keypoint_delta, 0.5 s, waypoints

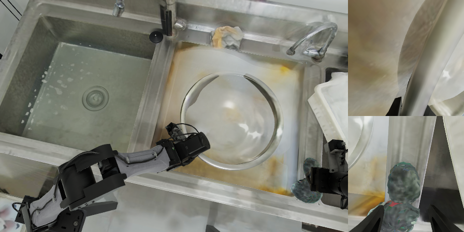R 449 764 52, 6 97 22, 99 -4 -9, 67. L 82 895 168, 41 87 29, 68 -50 54, 19. Camera 896, 0 95 31, 100 0 0

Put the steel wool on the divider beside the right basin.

R483445476494500499503501499 L509486506503494502531478524
